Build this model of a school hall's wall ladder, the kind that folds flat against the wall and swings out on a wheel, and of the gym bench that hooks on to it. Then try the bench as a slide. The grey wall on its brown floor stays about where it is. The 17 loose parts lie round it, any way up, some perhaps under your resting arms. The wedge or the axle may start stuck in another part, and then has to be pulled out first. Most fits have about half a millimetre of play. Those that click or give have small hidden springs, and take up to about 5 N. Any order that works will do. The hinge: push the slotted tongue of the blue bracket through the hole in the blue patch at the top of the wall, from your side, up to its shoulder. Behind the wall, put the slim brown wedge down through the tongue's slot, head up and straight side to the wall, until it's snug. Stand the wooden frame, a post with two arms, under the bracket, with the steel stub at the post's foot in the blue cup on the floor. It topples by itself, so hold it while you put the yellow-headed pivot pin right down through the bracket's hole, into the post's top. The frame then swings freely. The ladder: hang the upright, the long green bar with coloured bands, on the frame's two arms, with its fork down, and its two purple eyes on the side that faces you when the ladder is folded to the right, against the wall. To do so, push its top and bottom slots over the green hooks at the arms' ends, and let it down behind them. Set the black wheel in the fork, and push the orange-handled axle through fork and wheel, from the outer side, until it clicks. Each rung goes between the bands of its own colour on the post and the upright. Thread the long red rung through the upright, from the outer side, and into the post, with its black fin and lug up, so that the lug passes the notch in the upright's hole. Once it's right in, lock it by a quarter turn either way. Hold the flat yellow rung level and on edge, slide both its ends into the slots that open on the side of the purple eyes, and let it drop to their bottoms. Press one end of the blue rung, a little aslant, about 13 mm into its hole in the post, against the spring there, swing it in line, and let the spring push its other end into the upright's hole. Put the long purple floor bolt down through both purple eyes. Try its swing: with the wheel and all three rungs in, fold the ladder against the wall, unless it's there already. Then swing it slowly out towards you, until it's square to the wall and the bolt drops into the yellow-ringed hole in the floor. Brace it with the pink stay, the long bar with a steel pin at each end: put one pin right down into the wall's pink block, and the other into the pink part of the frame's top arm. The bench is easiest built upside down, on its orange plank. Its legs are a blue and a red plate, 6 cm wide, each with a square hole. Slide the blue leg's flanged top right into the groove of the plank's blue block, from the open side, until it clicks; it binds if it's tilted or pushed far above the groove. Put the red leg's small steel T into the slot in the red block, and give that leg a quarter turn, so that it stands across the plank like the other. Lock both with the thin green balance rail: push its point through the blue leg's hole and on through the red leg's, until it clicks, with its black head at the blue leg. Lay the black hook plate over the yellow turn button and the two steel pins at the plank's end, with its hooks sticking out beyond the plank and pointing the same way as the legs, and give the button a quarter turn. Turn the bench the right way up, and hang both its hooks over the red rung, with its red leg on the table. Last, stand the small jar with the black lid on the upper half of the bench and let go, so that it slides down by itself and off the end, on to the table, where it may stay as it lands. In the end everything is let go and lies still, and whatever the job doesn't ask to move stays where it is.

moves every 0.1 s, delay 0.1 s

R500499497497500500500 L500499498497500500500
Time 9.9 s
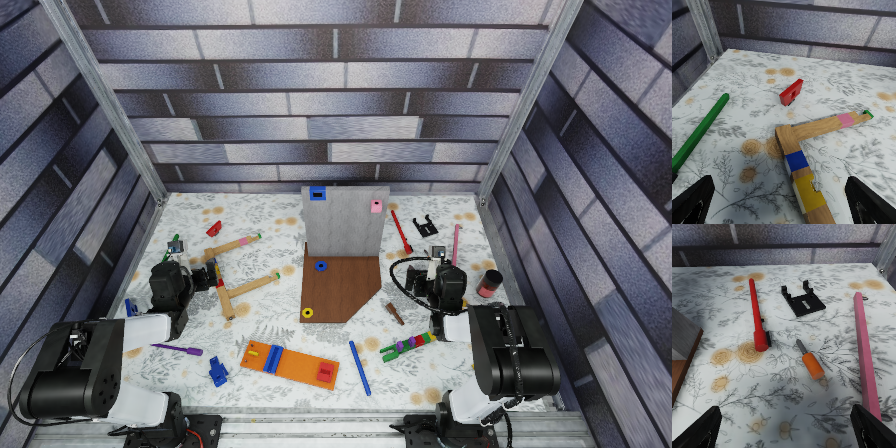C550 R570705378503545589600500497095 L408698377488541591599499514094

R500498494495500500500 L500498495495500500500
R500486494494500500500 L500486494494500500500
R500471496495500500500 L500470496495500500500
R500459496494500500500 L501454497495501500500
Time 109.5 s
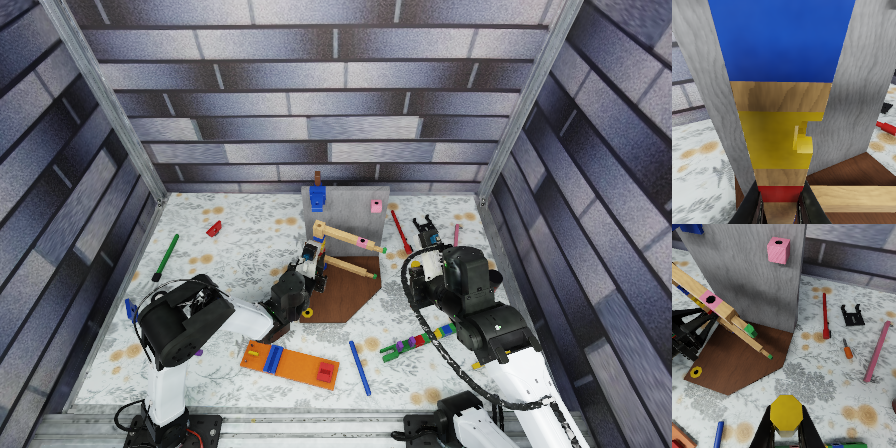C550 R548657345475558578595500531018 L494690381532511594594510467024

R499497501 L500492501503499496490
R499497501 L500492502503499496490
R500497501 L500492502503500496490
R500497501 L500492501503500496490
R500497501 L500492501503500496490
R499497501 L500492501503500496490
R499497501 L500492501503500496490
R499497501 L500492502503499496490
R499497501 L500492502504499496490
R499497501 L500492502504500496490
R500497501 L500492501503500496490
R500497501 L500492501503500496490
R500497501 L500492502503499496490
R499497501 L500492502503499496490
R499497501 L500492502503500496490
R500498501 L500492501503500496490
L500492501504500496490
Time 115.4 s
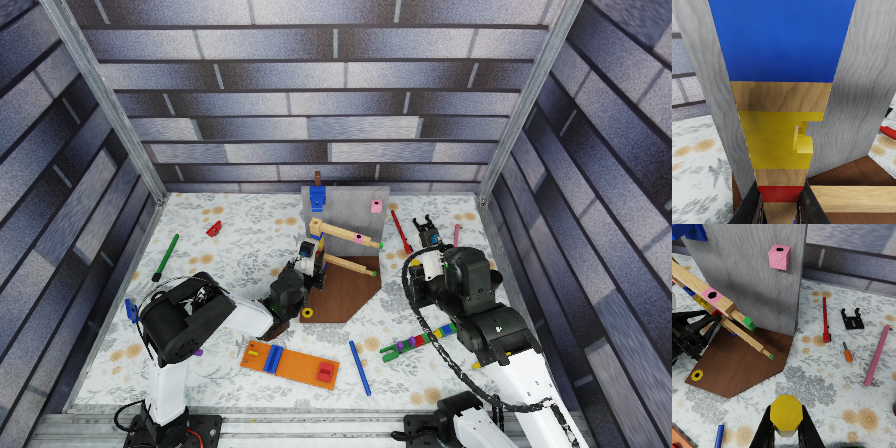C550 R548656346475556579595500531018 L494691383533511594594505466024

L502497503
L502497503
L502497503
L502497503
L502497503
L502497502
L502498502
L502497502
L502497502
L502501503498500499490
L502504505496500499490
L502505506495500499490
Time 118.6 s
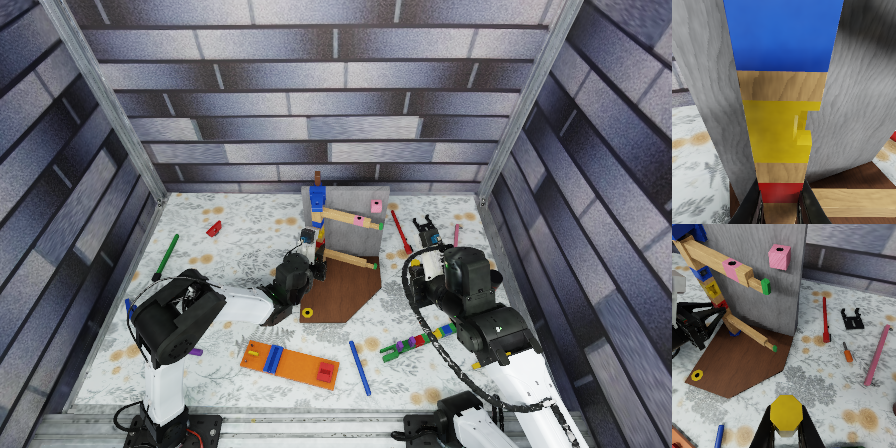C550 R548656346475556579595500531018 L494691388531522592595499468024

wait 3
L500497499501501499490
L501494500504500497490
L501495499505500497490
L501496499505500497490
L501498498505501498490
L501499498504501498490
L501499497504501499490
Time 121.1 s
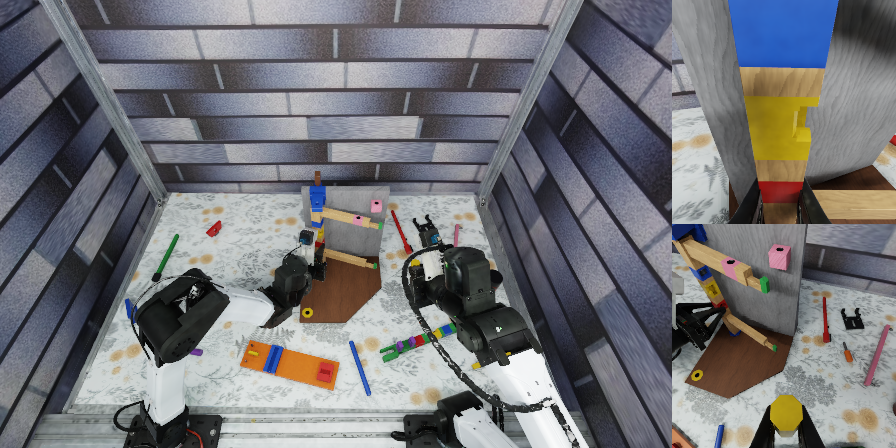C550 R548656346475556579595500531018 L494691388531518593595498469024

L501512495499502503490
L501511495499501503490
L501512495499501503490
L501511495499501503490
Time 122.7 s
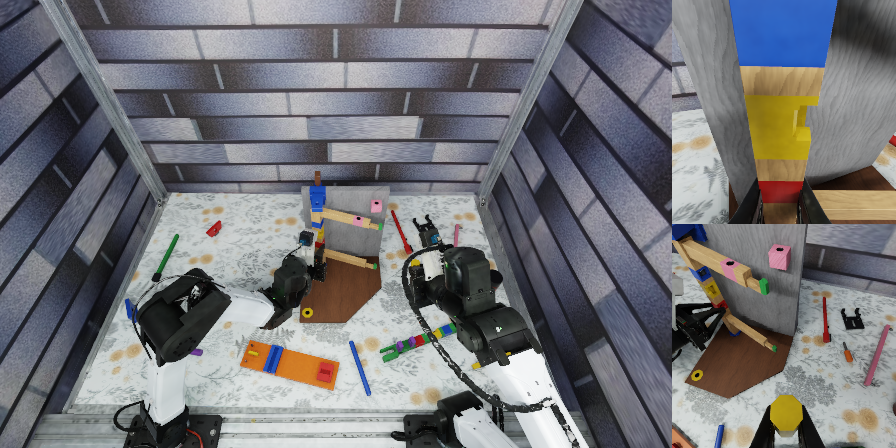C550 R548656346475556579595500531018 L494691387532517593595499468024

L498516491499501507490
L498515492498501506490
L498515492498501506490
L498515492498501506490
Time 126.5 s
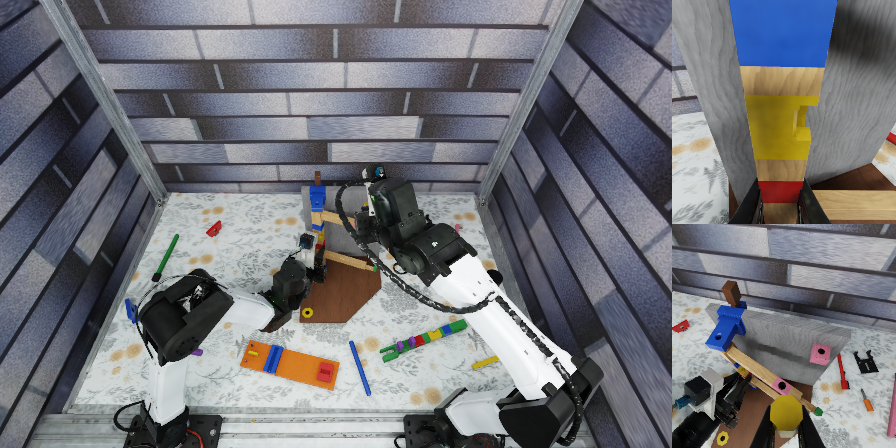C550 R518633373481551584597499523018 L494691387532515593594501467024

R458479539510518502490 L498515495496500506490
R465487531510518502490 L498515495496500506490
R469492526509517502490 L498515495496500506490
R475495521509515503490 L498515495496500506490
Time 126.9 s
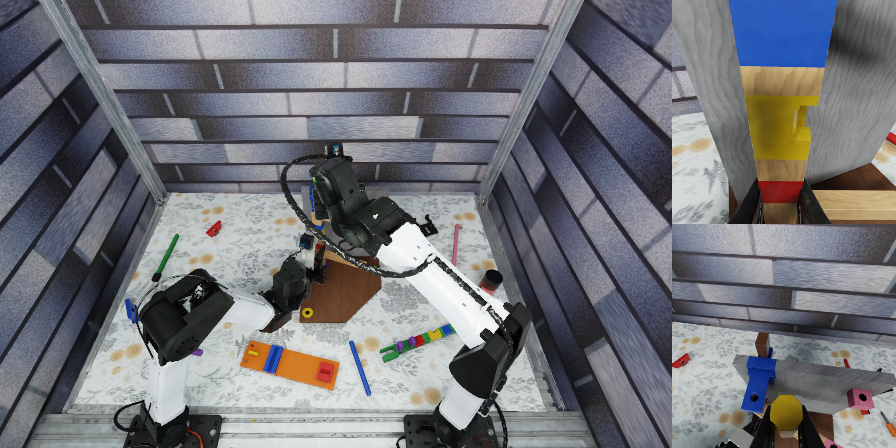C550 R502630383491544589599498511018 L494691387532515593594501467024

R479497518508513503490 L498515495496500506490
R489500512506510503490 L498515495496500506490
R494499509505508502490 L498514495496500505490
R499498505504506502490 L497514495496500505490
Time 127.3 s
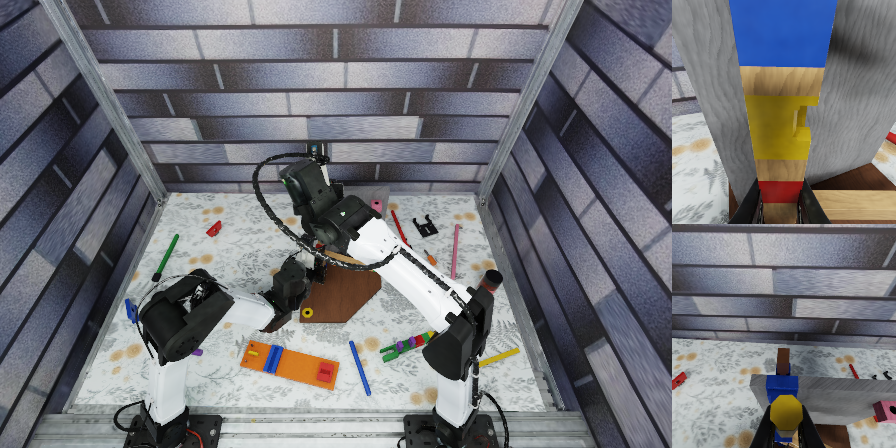C550 R495632387496541591600499504018 L494691386533515593594501467024

R499498504503505501490 L497515495496499505490
R498500504503504501490 L497515495496499505490
R498501503502504500490 L497515495496500505490
R498502503502503500490 L497514495496499505490
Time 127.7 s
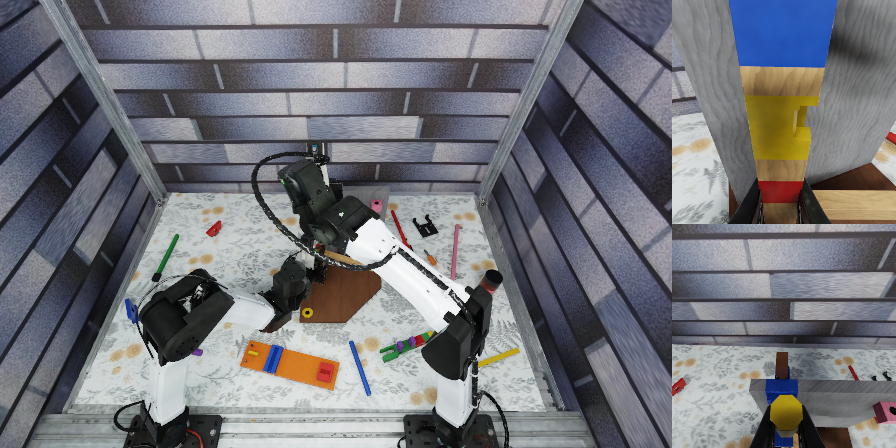C550 R496631387497539592600500503018 L494691386533515593594501467024

R498503503501503500490 L498515495496500505490
R498503503501503500490 L497514495496499505490
R498504503501503500490 L497514495496499505490
R498504503501503500490 L497514495496499505490
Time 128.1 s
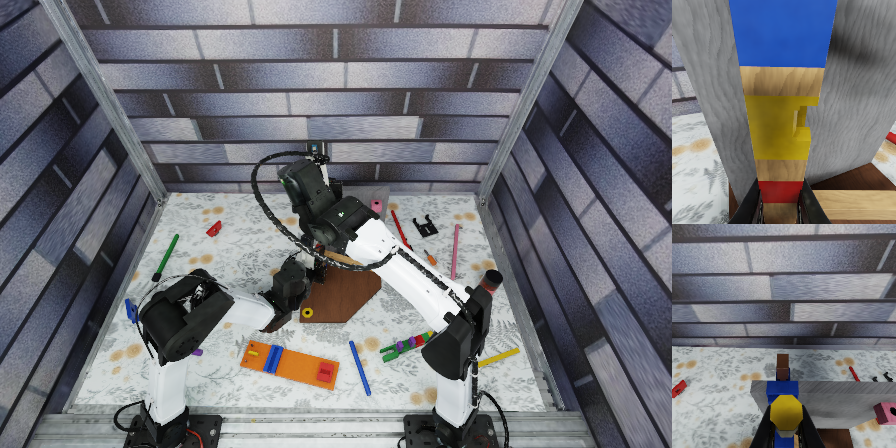C550 R496630387498538592600501502018 L494691386533515593594501467024

R498504503501503499490 L497515495496499505490
R499504503501503499490 L497514495496499505490
R499504503501503499490 L497514495496499505490
R498504503501503499490 L497514495496499505490
R498504503 L497515495496499505490
R499504503 L497514495496499505490
R498505503 L497514495496499505490
R498505503 L497514495496499505490
R498505503 L497514495496499505490
R498505503 L497515495496499505490
R498505503 L497514495496499505490
R498505502 L497514495496499505490
R499503502 L497514495496499505490
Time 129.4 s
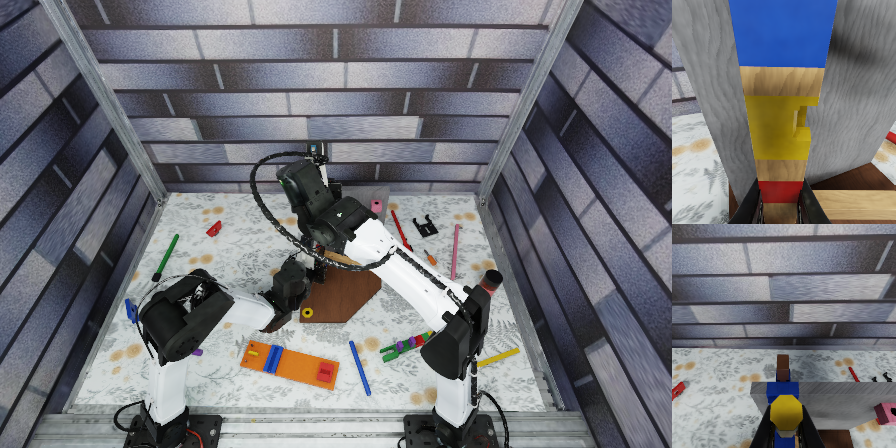C550 R495631387499538592600500502018 L494691386533515593594501467024

R500502502 L497514495496499505490
R500502502 L497514495496499505490
R499502502 L497514495496499505490
R499502502 L497514495496499505490
R500502502 L497515495496499505490
R499502502 L497515495496499505490
R499502502 L497515495496499505490
R498505502 L498513496496499504490
R496508501501502501490 L498511497496499503490
R496510501 L498510498497499503490
R497510501 L498508499497499502490
R499505501 L499506500497499501490
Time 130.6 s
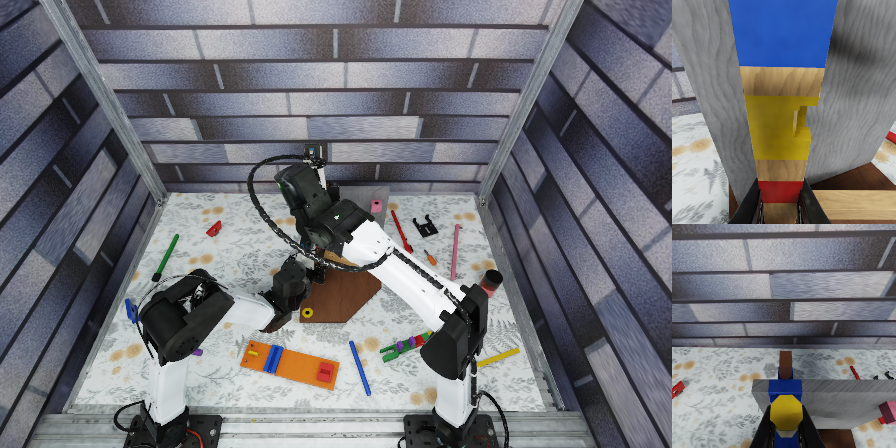C550 R494634387499538592600500502018 L494691386533515593594501467024

R500502501 L500504501498499500490
R501502500 L500502502498498499490
R502502500 L500502502
R502501500500501500490 L500502502
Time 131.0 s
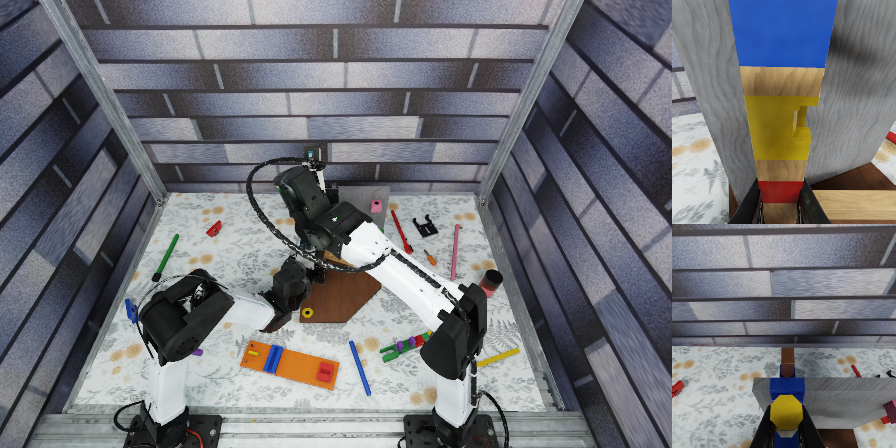C550 R494635388499538592600500501018 L494691386533515593594501467024

R502499499 L500502502
R502498499 L500502502
R502498499 L500502502
R502498499 L500502501
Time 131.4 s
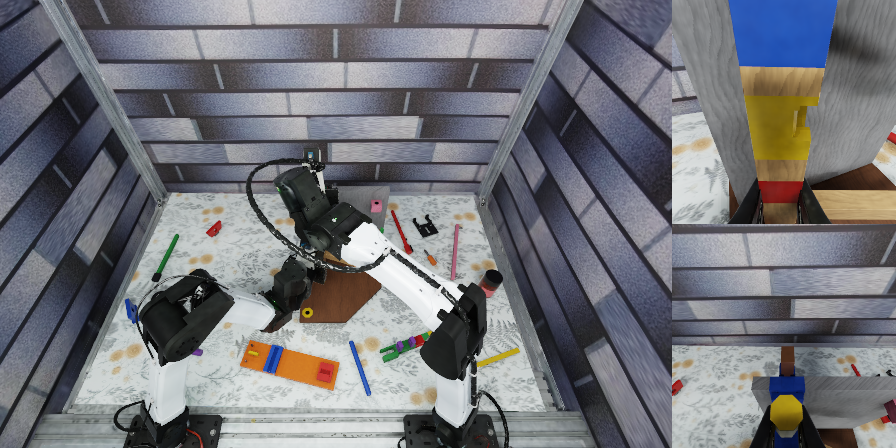C550 R494635388499538592600500501018 L494691387531515594595501468024

R502498499 L501502501
R502498499 L501502500
R502498499 L501502500
R502498499 L501502500
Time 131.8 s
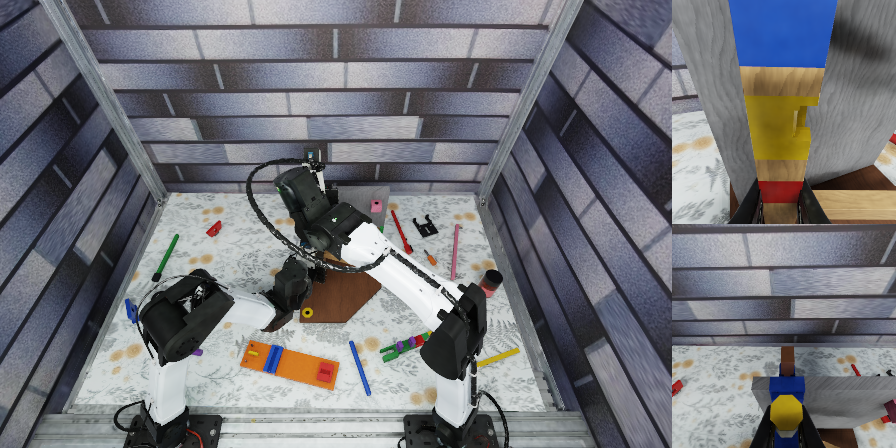C550 R494635388499538592600500501018 L494691387530516594595500469024

R502498499 L501502500
R501498499 L501502500
R501498499
R501498499
R501498499
R501498499
R501498499
R501498499
R501498500
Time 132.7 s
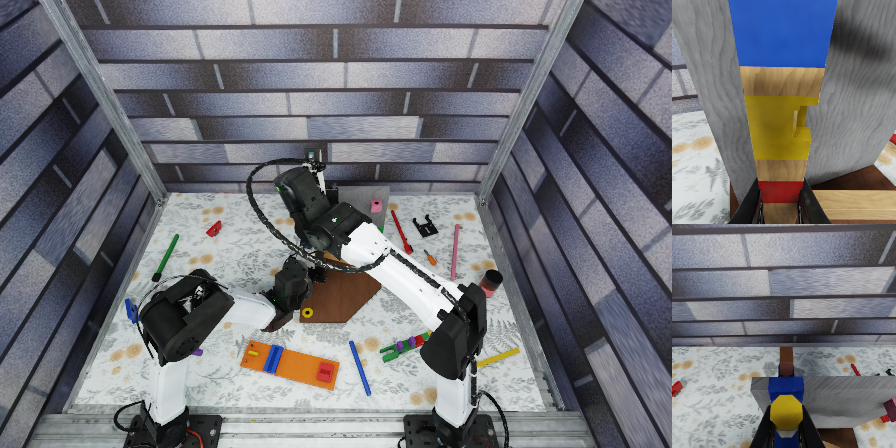C550 R494635388500538592600500500018 L494691387530516594595500469024

R500498500
R500497500
R500498500
R500497500
R500497500
R500497500
R500497500
R500497500
R500500500
R499503500
R499506501501500501490
R499507501
R499507501
R499505500502500501490
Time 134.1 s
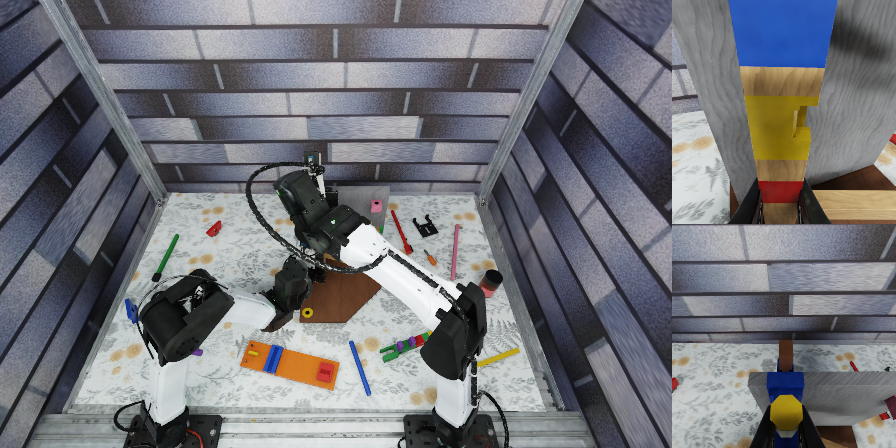C550 R494639388500540592600498500018 L494691387530516594595500469024

R500504500
R500504500501500501490
R500503500
hold
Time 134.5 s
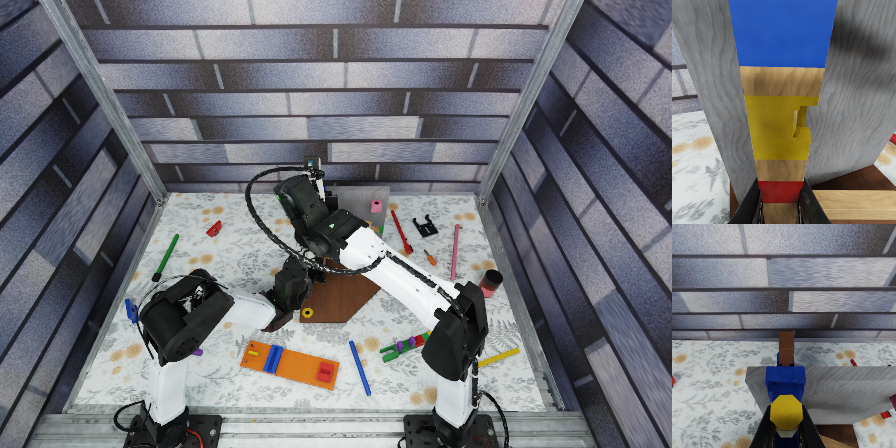C550 R494641388500540592600498500018 L494691387530516594595500469024

R500503499
R500503499
R500503500
R500504500
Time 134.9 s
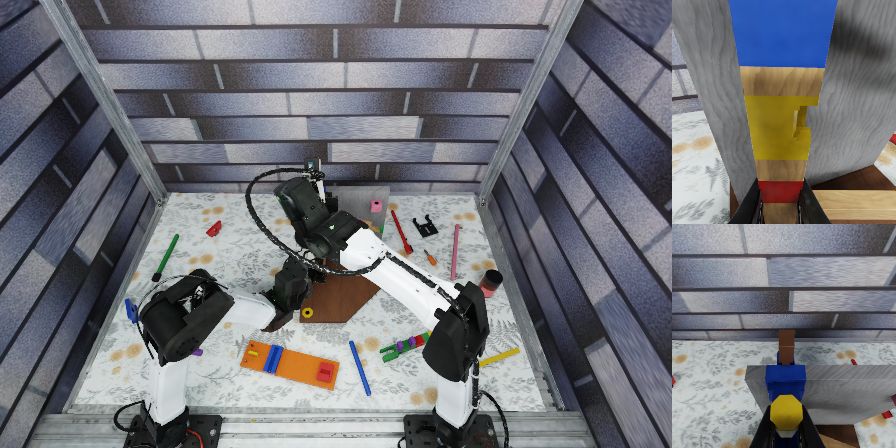C550 R494642388500539592600499500018 L494691387530516594595500469024

R500506500
R499509500
R499510500
R500507500
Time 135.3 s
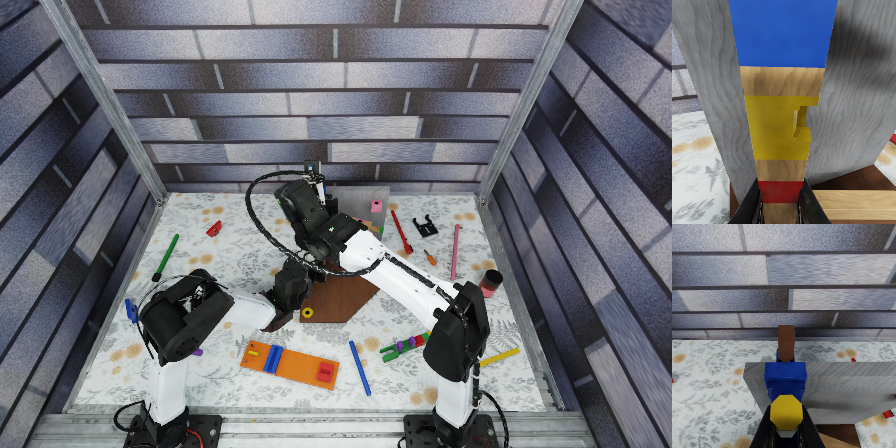C550 R494644388501539592600498500018 L494691387531516594595501469024

R500507500
R500508499
R500509499500499500490
R500510499
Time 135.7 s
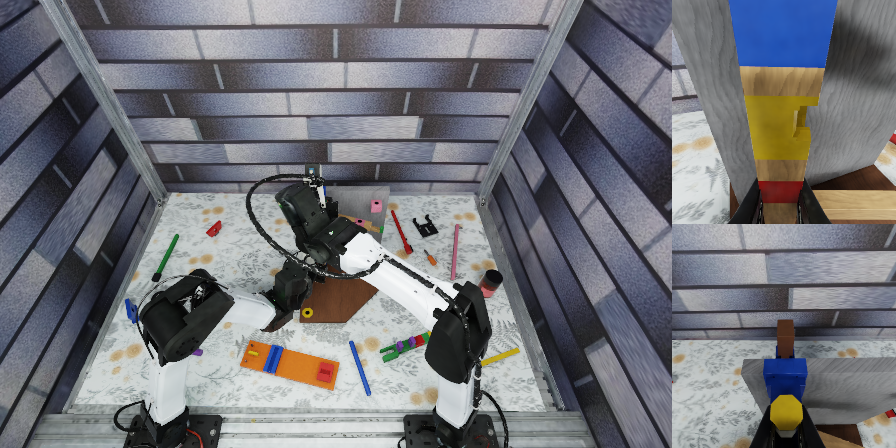C550 R494645387500538592600500500018 L494691387530516594595500469024

R500510499
R500511499498499498490
R500512499497499497490
R500513499497499497490
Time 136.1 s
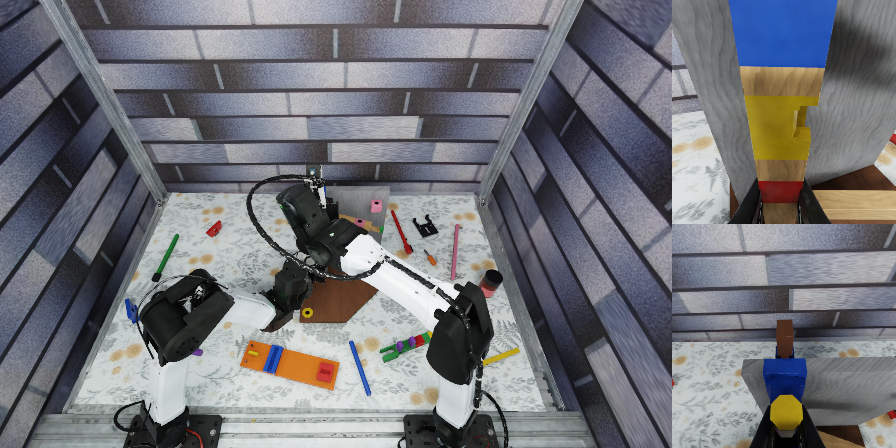C550 R494645387500538593600500500018 L494691387530516594595500469024

R500513499497499497490
R500513499497499497490
R500513499497499497490
R500513499497499497490
R500513499497499497490
R500509500498499497490
R500506500498499498490
R500506500
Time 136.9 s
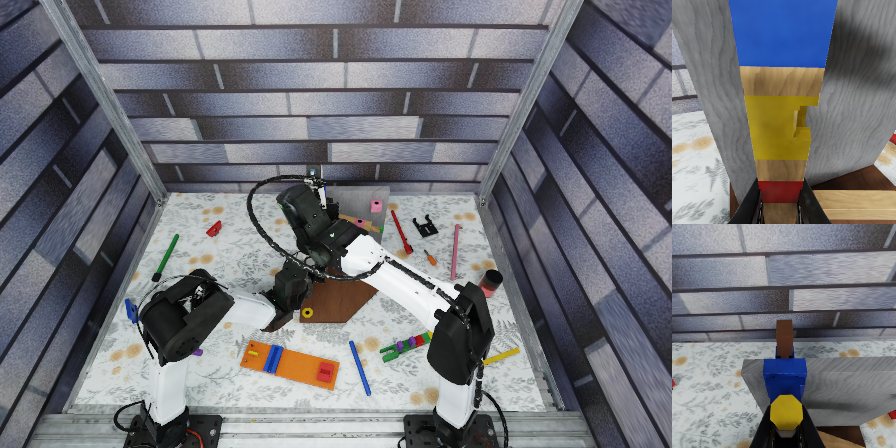C550 R494645387500537593600501500018 L494691387530516594595500469024

R500503500499500499490
R500500501500500500490
R500499501
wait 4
R500499500500500500535 L500496501501500499540
R500499500500500500535 L500490502502500497540
R500499501500500500527 L500489502503500497540
R499497501 L500480502505500496517
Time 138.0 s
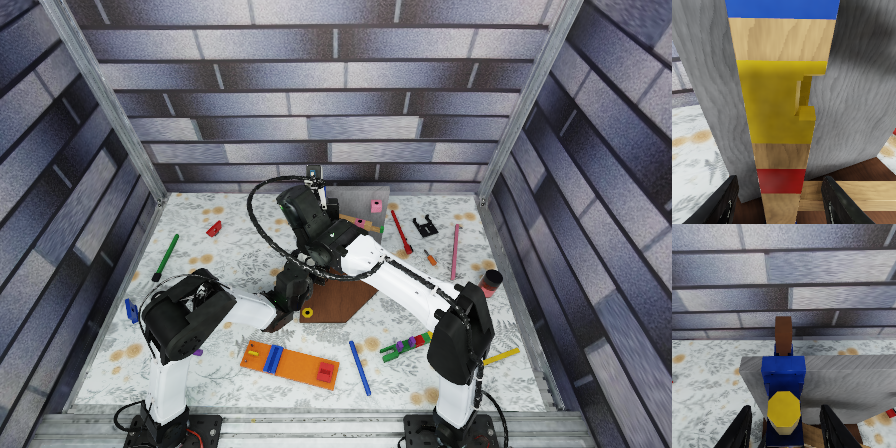C550 R495646387501539592600499500051 L494695387530519593595501469066

R499496502 L501480502505500496511
R498495502 L501483501505500497500
R498495502 L501485501504501497500
R498495502502500502500 L501488500503501498500
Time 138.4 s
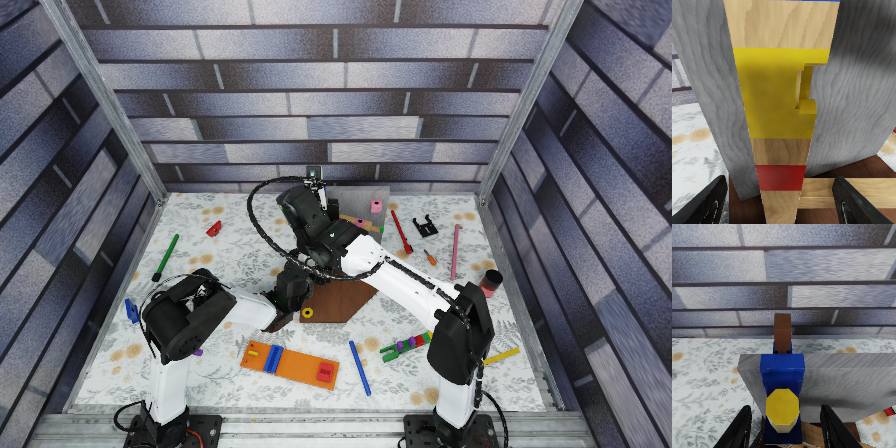C550 R495646387501539592600498500051 L494695386531520593595501469076

R500493495 L498486494504500498500
R501492488502501501500 L495484487504500498500
R501491475499500502500 L490487478502500499500
R500486465497499504500 L489490469500500500500
R510488457491497509500 L481501470494499504500
R519495454485497513500 L475502477490497504500
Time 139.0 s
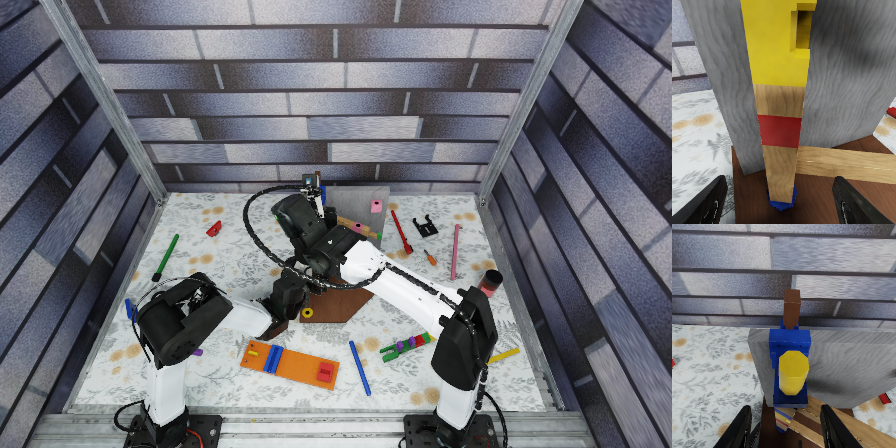C550 R494647378498544590600498503051 L491700378531527591594503467076

R534509458477499515500 L461504486485493505500
R542521462472502516500 L452509489481491506500
R549533470469507514500 L438512493478487506500
R554540474468511513500 L430514493476485506500
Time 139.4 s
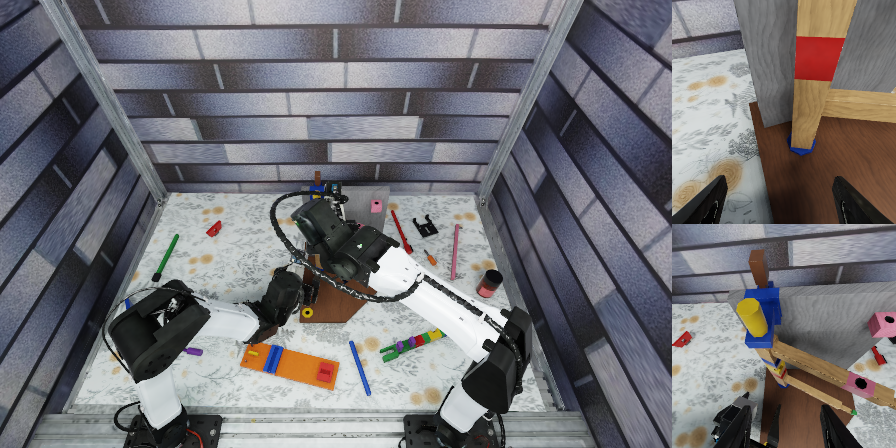C550 R507649367493562578599511500051 L479706374521548585596505473076

R552541475468513512500 L427509490475484504500
R551540474469515512500 L428504488475483503500
R550537473471517512500 L430496486477482500500
R549536472472518512500 L433488487478482498500
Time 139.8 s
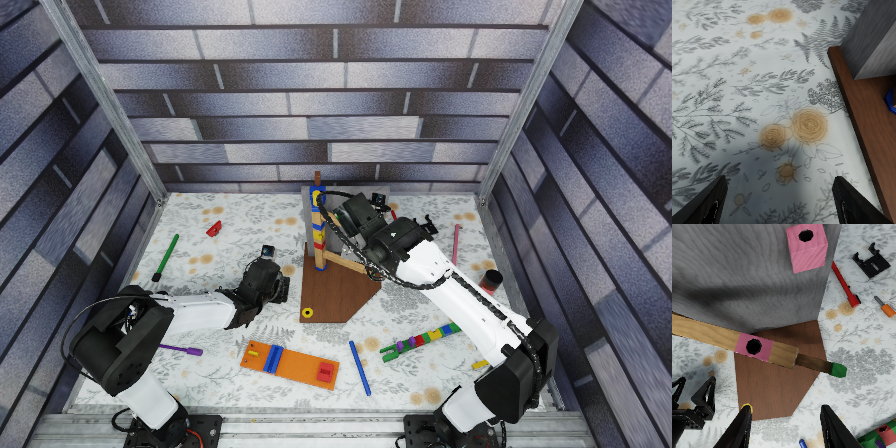C550 R526662361499583556596516478051 L454712372502571570599506492076

R547535471473520513500 L435482486480481496500
R545533470474521513500 L436479485481480495500
R542533469474522514500 L437478481483479493500
R539532468475523514500 L438478479484478492500
